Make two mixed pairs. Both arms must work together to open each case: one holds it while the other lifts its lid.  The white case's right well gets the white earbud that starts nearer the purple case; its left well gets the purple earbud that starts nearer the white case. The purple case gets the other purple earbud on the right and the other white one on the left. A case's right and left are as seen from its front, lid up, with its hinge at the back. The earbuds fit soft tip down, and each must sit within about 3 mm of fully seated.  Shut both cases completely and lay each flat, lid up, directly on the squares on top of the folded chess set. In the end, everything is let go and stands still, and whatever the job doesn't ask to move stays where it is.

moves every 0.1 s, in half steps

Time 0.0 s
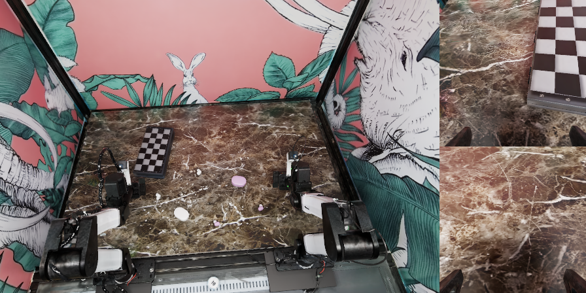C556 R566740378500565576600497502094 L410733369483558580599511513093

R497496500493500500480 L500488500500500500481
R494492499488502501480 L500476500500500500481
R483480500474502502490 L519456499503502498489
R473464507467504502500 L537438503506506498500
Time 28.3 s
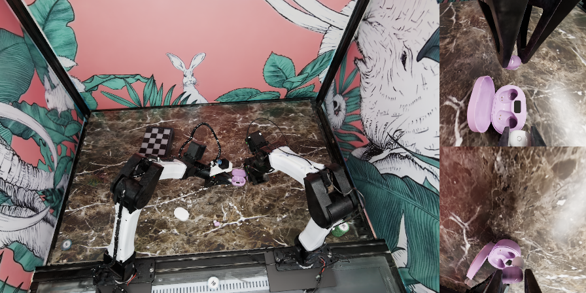C556 R527735371479597513529519406019 L510737369588546491490500400019

R475498496476528515500 L518454511517512480500
R478498494478524514500 L518458511516512481500
R476498498478524514500 L517460510514510482500
R477498499479522513500 L514464509512508486500
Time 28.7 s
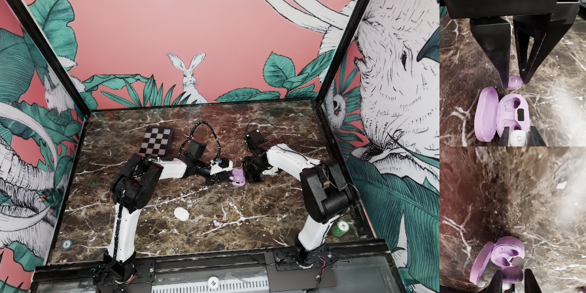C556 R524736372475596507517512402019 L512734370590542491488505401019

R478498497481522511500 L509478506507506490500
R478500497481520511500 L504488502504504495500
R482498496484516509500 L501494502
R486494498490510507500
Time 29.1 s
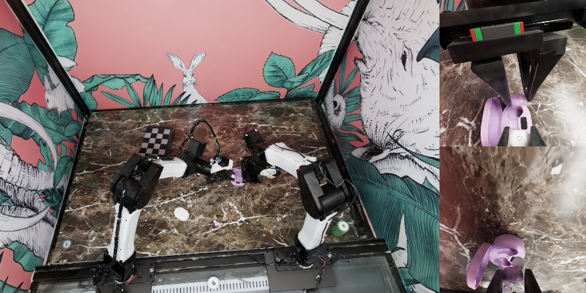C556 R523737371472596504508506401019 L513731370592538489485508401019

R490492500494506505500
R492490499495502504500 L498504501
R493490500495502504500 L498504501
R493492500495502504500 L498504501
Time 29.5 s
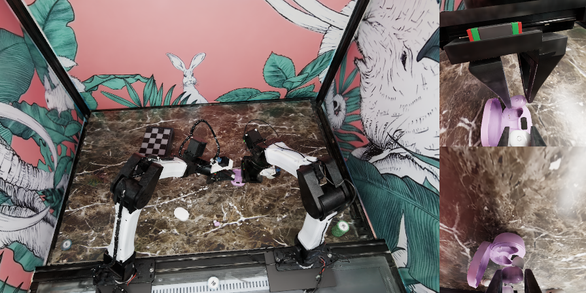C556 R522737372470595504507506400019 L513731370592538489485508401019

R494494499 L498504501
R498498494 L498504501
R501502494 L497504500
R502502496 L497504500
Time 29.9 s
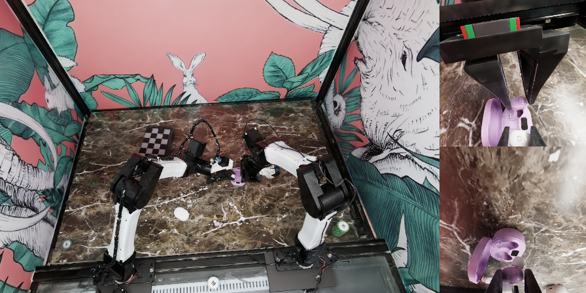C556 R521736371470595502506504400019 L513731370592538489485509401019

L497504500
L497504500
L497504500
hold
R499504506
R497508510
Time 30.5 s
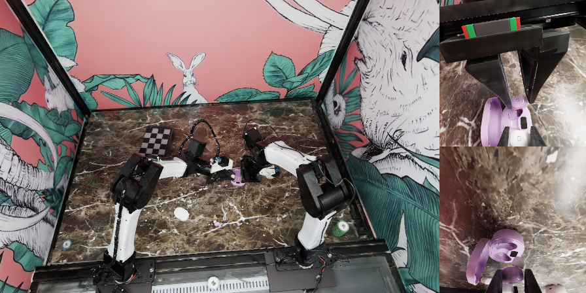C556 R521737371470595501506503400019 L513731370592539489485508401019

R497516512501502502500
R495518514
R495516514504504502500
R496516511
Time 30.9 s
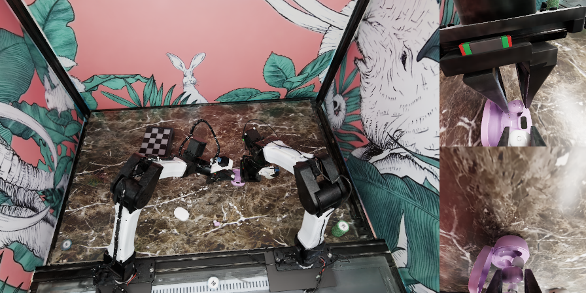C556 R521739373470595501505503400019 L513731370592539489485508401019

R498518507
R498524501
R502526499
R504528495
